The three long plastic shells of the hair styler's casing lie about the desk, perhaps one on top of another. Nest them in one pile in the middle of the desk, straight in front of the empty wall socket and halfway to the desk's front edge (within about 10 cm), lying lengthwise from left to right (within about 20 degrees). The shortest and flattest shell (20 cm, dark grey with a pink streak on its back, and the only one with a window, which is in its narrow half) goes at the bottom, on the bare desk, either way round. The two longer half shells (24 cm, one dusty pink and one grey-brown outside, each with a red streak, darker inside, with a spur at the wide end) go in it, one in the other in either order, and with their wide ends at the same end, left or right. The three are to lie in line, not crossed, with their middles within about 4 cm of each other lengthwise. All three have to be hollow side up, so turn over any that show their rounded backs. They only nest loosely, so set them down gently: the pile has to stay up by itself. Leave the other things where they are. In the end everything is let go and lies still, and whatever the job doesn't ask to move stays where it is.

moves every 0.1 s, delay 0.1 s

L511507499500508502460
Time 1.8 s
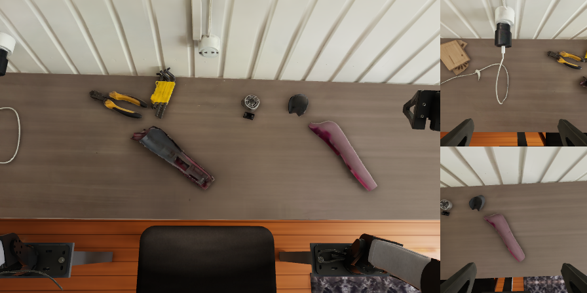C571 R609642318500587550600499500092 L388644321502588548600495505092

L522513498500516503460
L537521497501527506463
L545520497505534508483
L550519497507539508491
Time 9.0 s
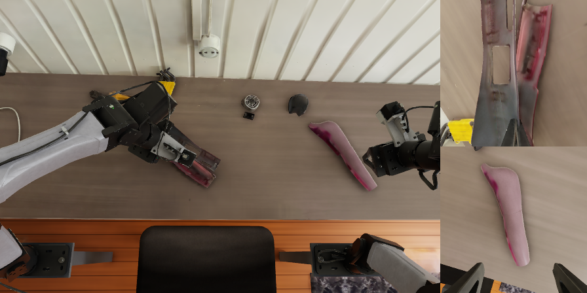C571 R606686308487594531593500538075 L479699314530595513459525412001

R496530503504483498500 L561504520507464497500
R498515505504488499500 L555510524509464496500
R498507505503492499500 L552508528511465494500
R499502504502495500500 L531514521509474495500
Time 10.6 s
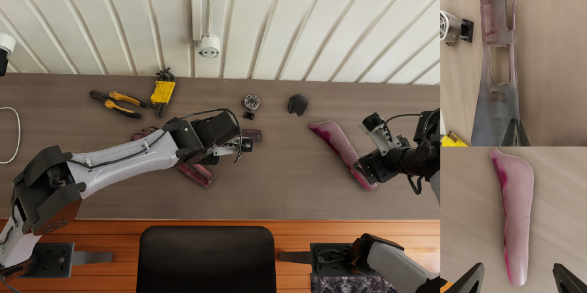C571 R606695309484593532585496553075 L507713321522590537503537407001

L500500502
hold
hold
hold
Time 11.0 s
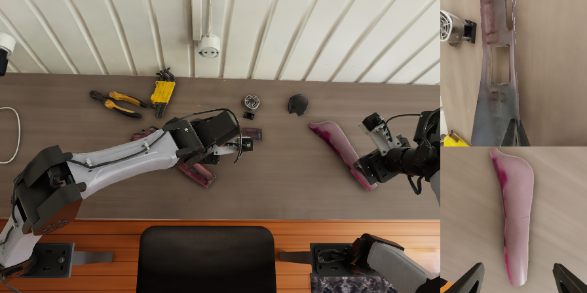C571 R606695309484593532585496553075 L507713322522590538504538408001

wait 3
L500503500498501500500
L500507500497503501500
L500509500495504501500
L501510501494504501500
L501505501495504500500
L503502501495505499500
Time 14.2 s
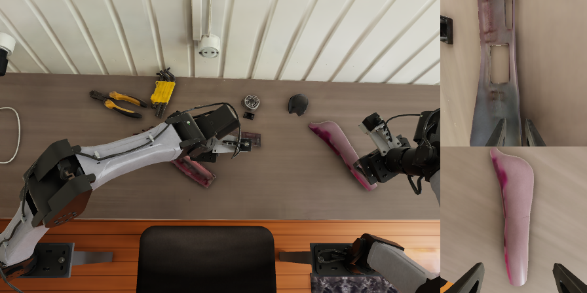C571 R606695309484593532585496553075 L507718322521594528497529404021

R498516505 L481447493505504495538
R497518506 L482443495506505493520
R498518511 L480441500509509489500
R499517515505500499500 L478446505511511487500
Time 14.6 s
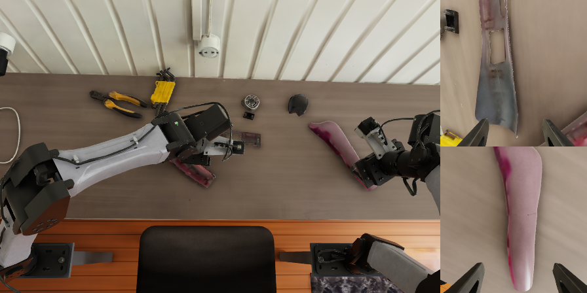C571 R605701308483594528585500553075 L501710319523593529494531405059

R498515516505500498500 L478457507510511488500
R498514516505500498500 L485455510512512486500
R498511517505500498500 L493455510512512484500
R500510516505501498500 L493458507512512485500
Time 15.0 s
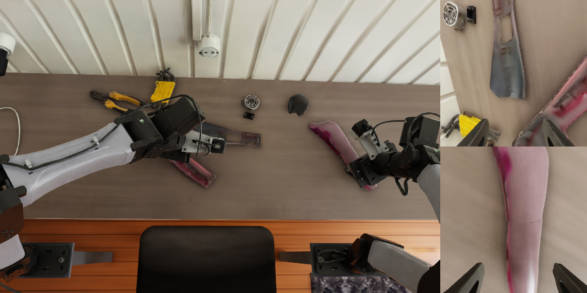C571 R604707309482594528584500554075 L491702320530590532487537408059

R500509514504501498500 L495459507511511485500
R500506513504501498500 L499463506510509487500
R500506513504501498500 L504469504508507489500
R500507512503501498500 L507474503506505491500
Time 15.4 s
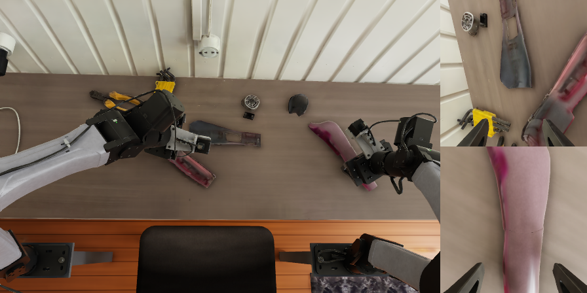C571 R604710311482594529585499553075 L486697321539586534482544412059

R500508511503501498500 L507477502505503492500
R499508511503500498500 L505479502504502492500
R499507511503500498500 L505479502504501492500
R499507511503500498500 L505479502504501492500
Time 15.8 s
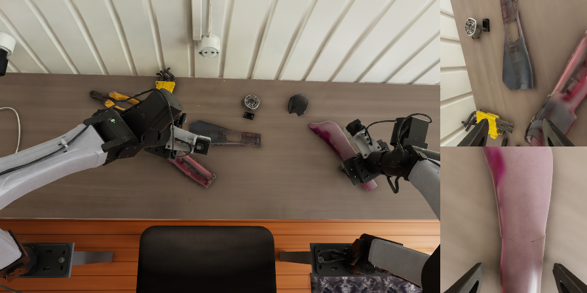C571 R603713312482594529585499553075 L487696321541585534480545413059

R500505511503501498500 L504480502504501493500
R500502509503501498500 L503485503503500495500
R500500508503501498500 L502494502
R500499507503501499500
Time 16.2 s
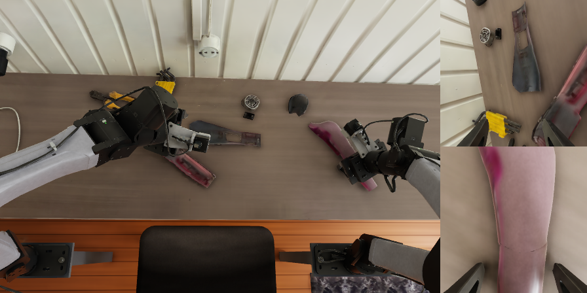C571 R603715313483594530585499553075 L488690322547580537483550415059

R500499506 L499503499
R500499506 L499504499
R500499505 L499503499
R500500504 L500502500
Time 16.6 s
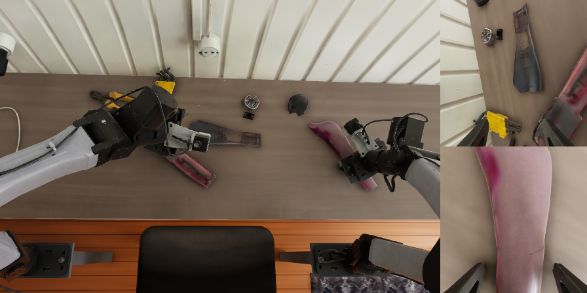C571 R603715314483593531585498553075 L488690322547580537483550415059

L500502500
L500502500
L500502500
L500502500
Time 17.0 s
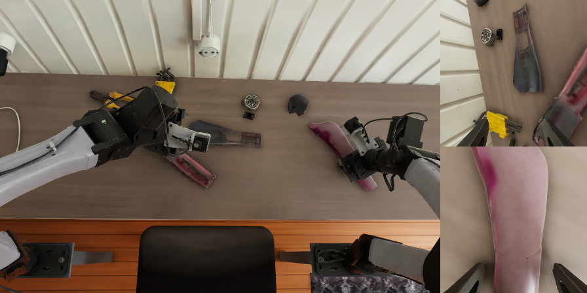C571 R603715315484593533585496553075 L488690322547580537483550415059

hold
L500502500
hold
hold
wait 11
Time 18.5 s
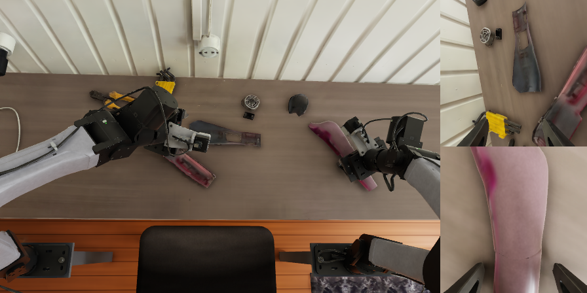C571 R603715315484593532585497552075 L488691322546580537483549415059

hold
R500500499500499500460
R500500499500500500460
R500500499500500500460
R500499499500500500460
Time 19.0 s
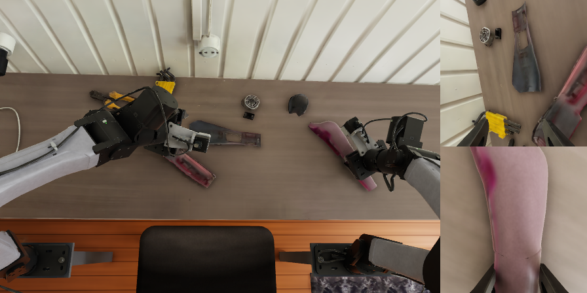C571 R603715315484593532585497552042 L488691322546580537483549415059

R500499500500500500460
R500499500500499500460
R500485500
R500470500
R495449501499500502490
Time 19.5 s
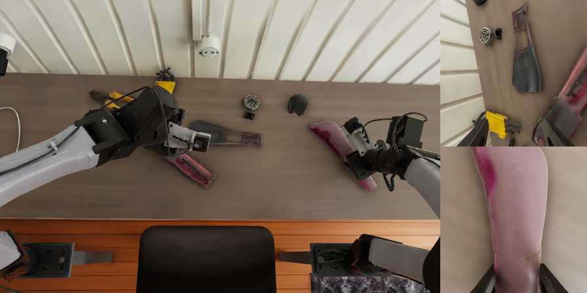C571 R603714314484593532585497553041 L488691322546580537483549415059

R490431504500500503490
R470436503496501511490 L498497500504506496528
R451449497490502520490 L495494501508511492528
R434467490483503527490 L492490501514518486515
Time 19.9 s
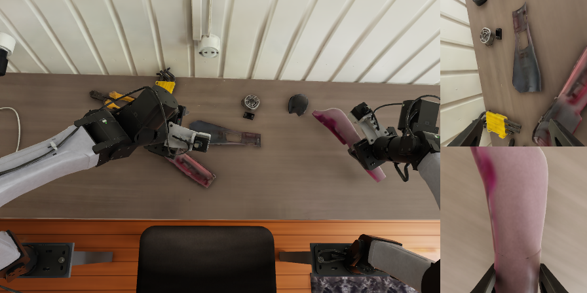C571 R599698318481593533584499554041 L488692322547580537482549415079

R428475489480504532490 L492479501520524480500
R425477491480505533490 L498464502525529474500
R425475494481506534490 L504456503529533471500
R423471497482506535490 L506456501530534470500
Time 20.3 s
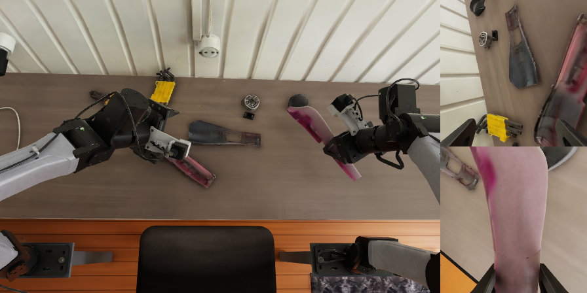C571 R579693316458589516580529552041 L481694322561571535475560424087

R423469500482507535490 L505457498531535470500
R423467502482507535490 L503457494532536470500
R423466505484506536490 L502455492533536470500
R422463510485506536490 L500458489533536471500
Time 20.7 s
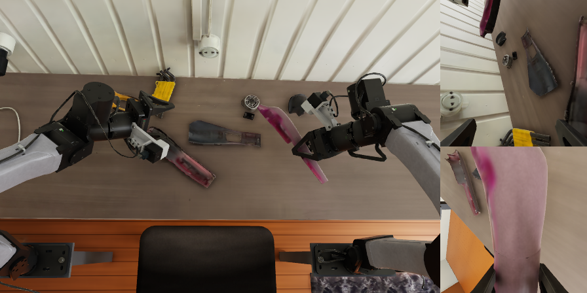C571 R558690312435576501570560540041 L479689326584546529475580445087

R422462512486506537490 L498466486531536473500
R421462512486506537490 L495474483529535475500
R422462511486505538490 L493475482528533477500
R424464509484504538490 L493477480525529480500
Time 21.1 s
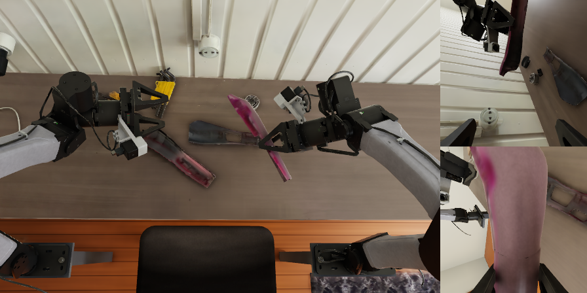C571 R536685312416554495551582526041 L478683329597519511485594471087

R425462511485503538490 L493477481523524483500
R429459512487503537490 L495478483518518488500
R432454512490502536490 L497481487513512492500
R440454510493502533490 L497486490509507495500
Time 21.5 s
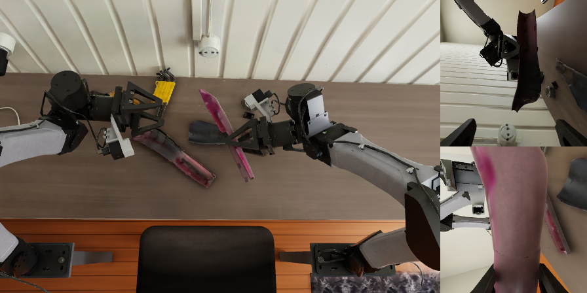C571 R515683313405529493529596506041 L477679327600505494495599488087

R448456507494501531490 L497492492505504497500
R466460505498501524490 L497496494503503498500
R483464506502502517490 L497498495502502498500
R495466508506503512490 L497499496
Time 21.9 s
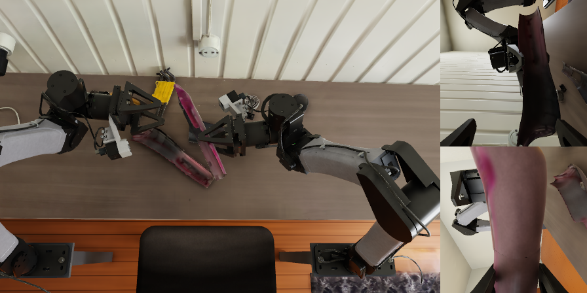C571 R501680312401509491509599494041 L477677326600502490497600494087

R498474508506502509490 L498501497
R499479507506502507490 L498504498
R499482506506502506490 L499506498
R499485506505501505490 L499506499
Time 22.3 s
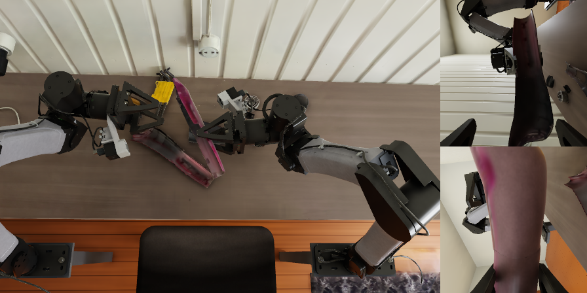C571 R500676313400503492504600494041 L477675325599501489499600496087

R499489505504501504490 L500504500
R499492504503501502490 L500502501
R499495503
R499497503
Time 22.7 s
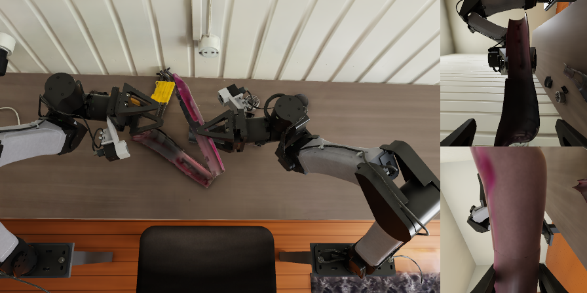C571 R500674313400500493500600497041 L477676325599501489499600495087

R499498502
hold
hold
hold
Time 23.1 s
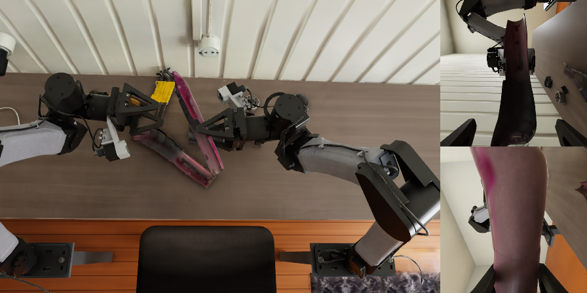C571 R500673314400499493500600498041 L477676325599501489499600495087

hold
L514501501499501501500
L525501502
L532499504498500502500
L528496504
L524495504
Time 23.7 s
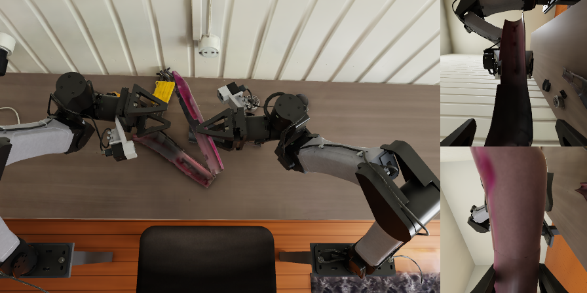C571 R500673314400500493500600499041 L482678324599502487497600492087

L521496505
L522497504
L521496503
L519495503
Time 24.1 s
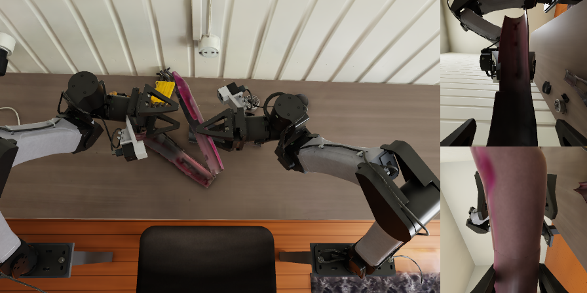C571 R500673314400500493500600498041 L487678324599503488496599490087

L517494504503498500500
L516494504503499499500
L516494503503499499500
L516495503
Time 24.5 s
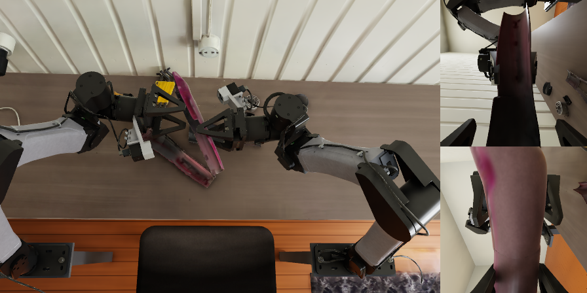C571 R500673314400500493500600498041 L490678324599503488496599490087

L513493502503499499500
L510492502503499499500
L508493503503499499500
L507493502
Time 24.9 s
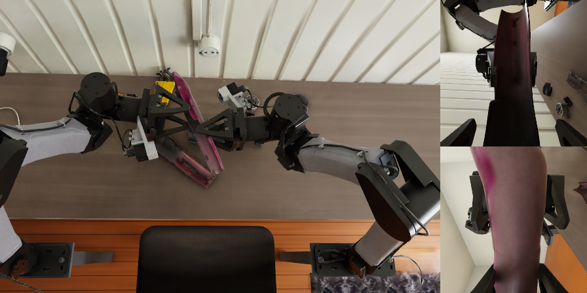C571 R500673314400500493500600498041 L492679324599503488496599490087

L507493502
L507493502
L506494502
L504496501
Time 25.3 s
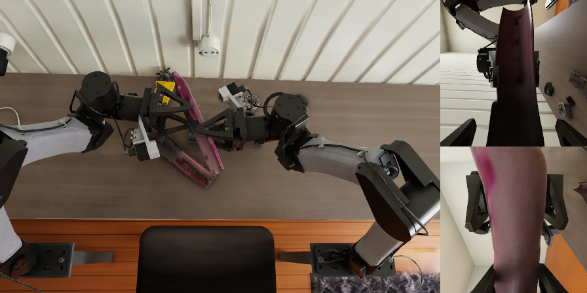C571 R500673314400500493500600498041 L493677325599503488496600492087

L502499501
hold
hold
hold
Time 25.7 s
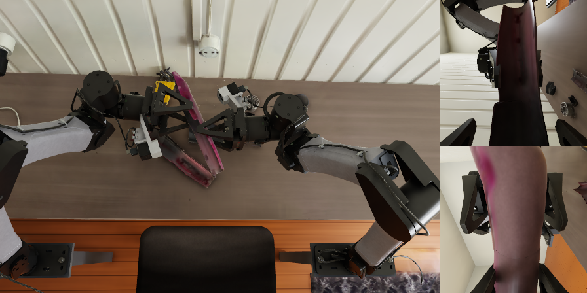C571 R500673314400500493500600498041 L494677325599503489496600493087

hold
L500500499500500500460
L500500499500500500460
L500500500500500500460
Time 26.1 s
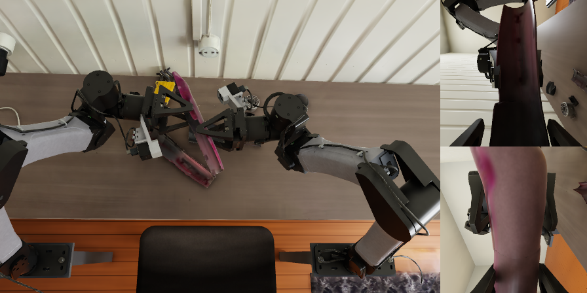C571 R500673314400500493500600499041 L494677325599503489496600493062

L500499499500500500460
L500499499500500500460
L500499499500500500460
R500500500500500500531
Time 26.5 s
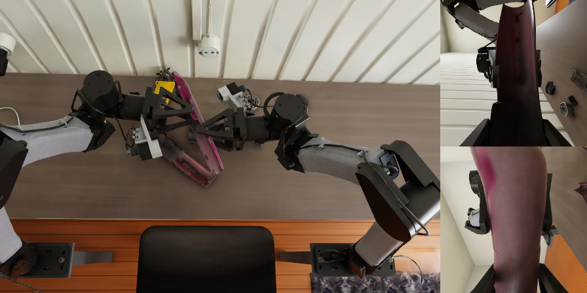C571 R500673314400500493500600499041 L494677325599503489496600492055

R500500500500500500531
R500500500500500500528
hold
hold
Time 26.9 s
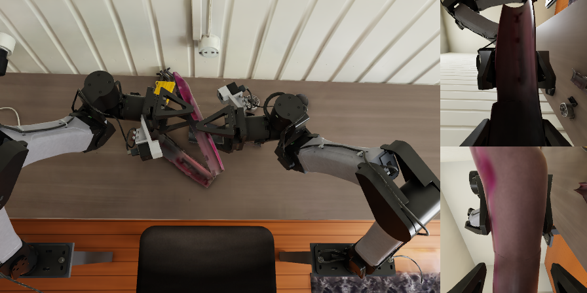C571 R500673314400500493500600499071 L494677325599503489496600492055

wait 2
R515500501
R530500502
R551501502503498498500
R567503498505496495500
R560508490513491486500 L501503498495496504490
R549515482518486479500 L503507497490493508490
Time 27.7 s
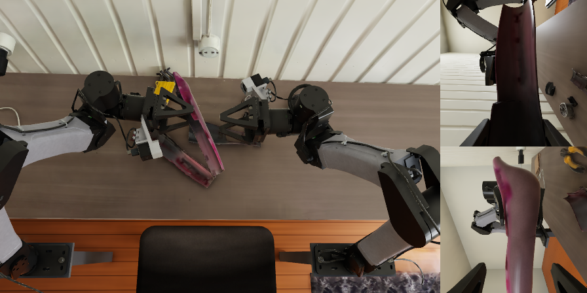C571 R514671320400502498502600504071 L494678325599503489496600492055

R535521476521483473500 L507511493482488514490
R531526474523481469500 L508512489478485517490
R535529472526481465500 L509516489474482520490
R540527473529482462500 L507522491471480522490
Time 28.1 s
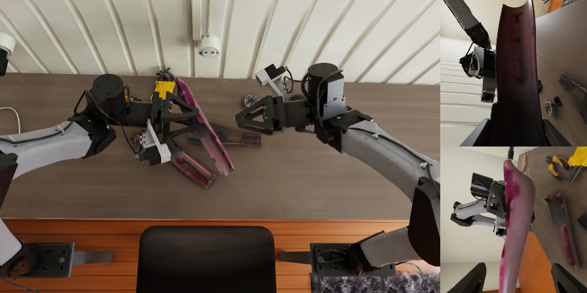C571 R522672321402520493518595525071 L497680322599514498486596477055

R543527472531481459500 L505527493469479523490
R544526471531481459500 L505527494468478523490
R543526471528481461500 L506520495469478522490
R540525473525483463500 L507512495471477521490
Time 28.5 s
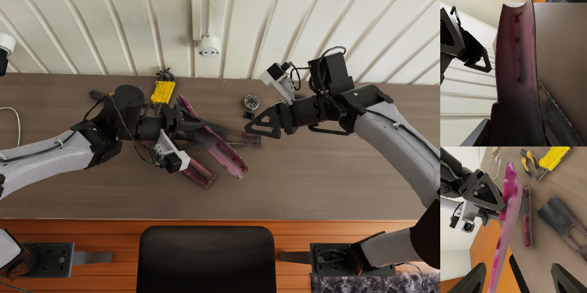C571 R531675320415553496541570558071 L499689317592539508471580447055

R536522480525485465500 L506509494471477520490
R532517483525485467500 L505510493471477520490
R530514487524487470500 L505514492470477521490
R530516489522489471500 L505520491469477522490
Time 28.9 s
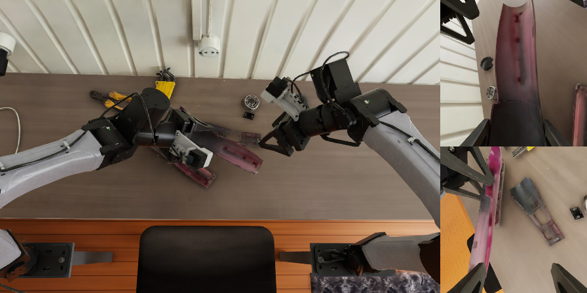C571 R541677318437577506549534580071 L503690315580559513470557423055

R527519489517491475500 L504530489467477523490
R524521488512493478500 L501537486466478525490
R517518491506495485500 L499535486468479524490
R511515492502497490500 L500530485470480522490
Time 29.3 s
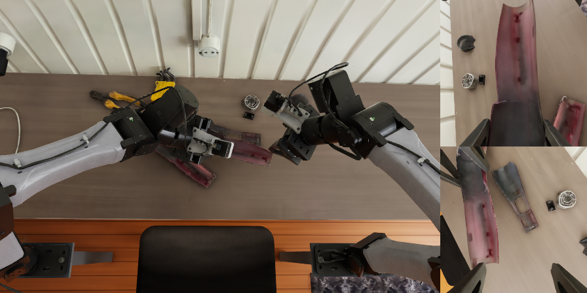C571 R547678317453586519547506588071 L507693312564577509479529407055

R507512492499498494500 L498525485474483519490
R505512490498498496500 L498521486478485516490
R503511489497498497500 L496517488484490511490
R502511489497498498500 L496513490489493507490
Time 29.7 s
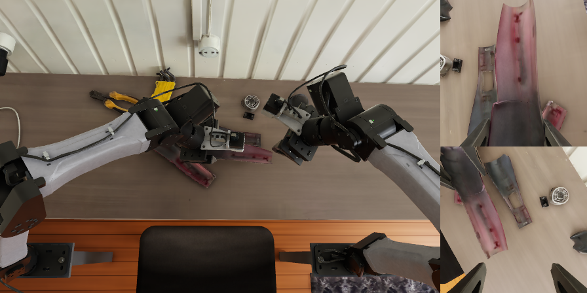C571 R548679317458588522546500589071 L509697310550587501491506401055

R501508491497499499500 L497510492493496504490
R501505494 L501507495495498502490
R501502496 L503506496496499501490
R500501497 L503506496496499501490
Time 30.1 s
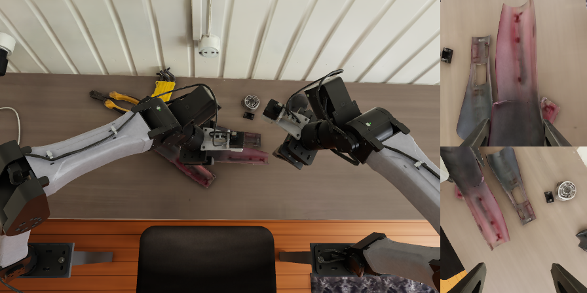C571 R549681316459589520545501589071 L507699309546589498495501400055

L504505496497500501490
L503503496
L502500498
L501499499
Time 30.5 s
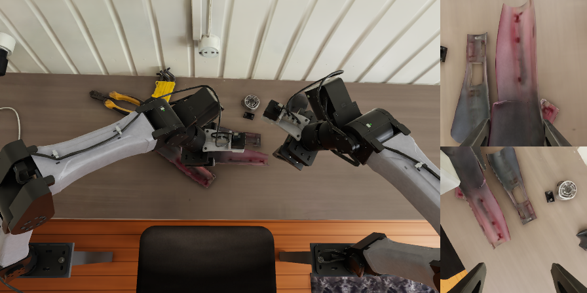C571 R549681315459589520545501589071 L508700308544590497496498400055

L501499499
hold
hold
hold
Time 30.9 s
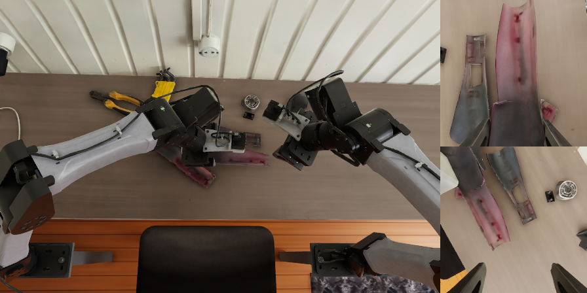C571 R549681315459589520545501589071 L508700308545589496496498400055

hold
hold
hold
L502502516
L504503531500499501490
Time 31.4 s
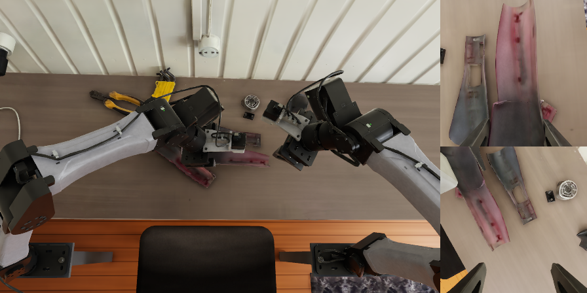C571 R549681315459589519545501589071 L508700308545589496496497400055

L504505537
L498510541
L495512536500501504490
L497512529500502504490
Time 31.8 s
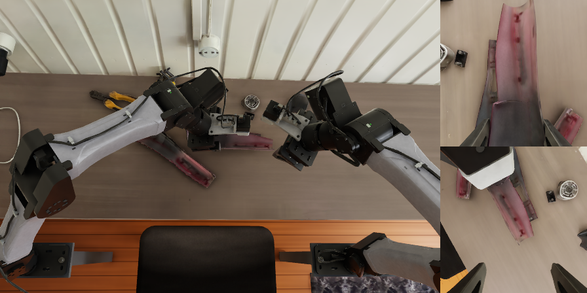C571 R549681315459589519545502589071 L511701320546589497498498400055

L496516517499502504490
L493519506499502503490
L493519501499502503490
L495516501
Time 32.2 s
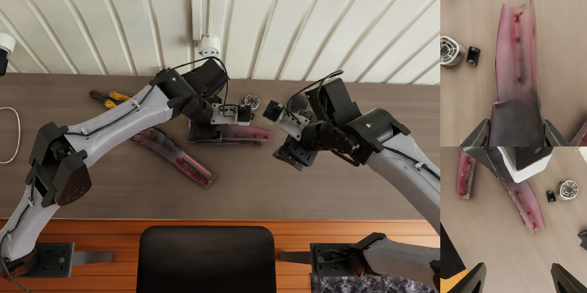C571 R549681315459589519545502589071 L511705326544590497498498400055

L496517502
L496519502
L496520502
L497519503
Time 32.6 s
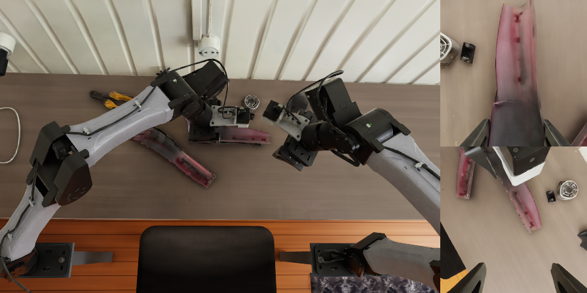C571 R549681315459589519545502589071 L511707325543590496497496400055

L499519504
L499517505
L499515505
L499512504
